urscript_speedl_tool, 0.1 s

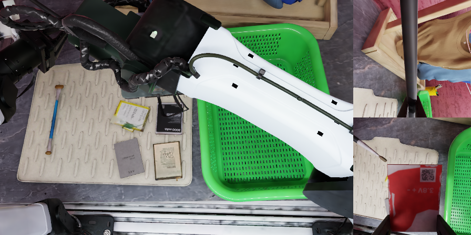R -77 489 252, -12 92 37, 99 9 11, 56. L -273 523 396, 59 24 77, 38 -92 -1, 10. Camera 705, -8 94 34, 100 8 0

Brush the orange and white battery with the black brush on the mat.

speedl(in_tool([0.121, -0.016, 0.005, -0.10, 0.57, 0.05]), a=5) # right
rq_move(135) # right
speedl(in_tool([0.023, -0.008, -0.012, 0.02, 0.06, -0.01]), a=5) # left
rq_move(255) # left
